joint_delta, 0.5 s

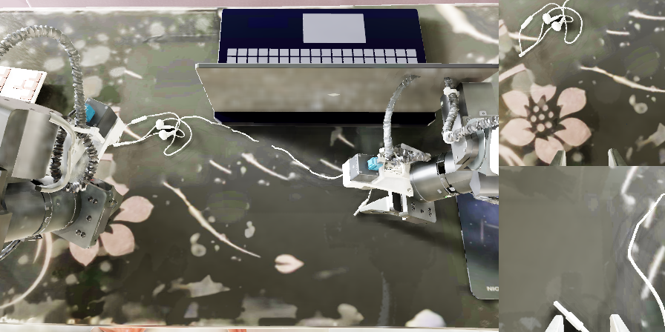R joints 1 98 45 -30 -39 -88, 276 -168 20, 9 64 -77, 99 -1 10, 33. L joints -22 55 46 -51 2 3, 222 183 152, 46 -23 -86, -44 -90 0, 31. Camera -13 -15 691, 45 3 -89, 1 -100 -3

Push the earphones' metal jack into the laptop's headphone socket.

R498529504486498486501 L500500500500500500501
